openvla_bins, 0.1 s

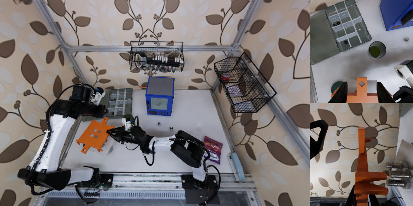R -254 165 741, -97 -19 14, -2 65 76, 14. L -291 41 737, 18 11 98, 95 22 -20, 44. Camera 895, -2 -63 -78

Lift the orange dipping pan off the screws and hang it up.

132 127 124 129 127 128 0 130 120 124 136 130 126 121
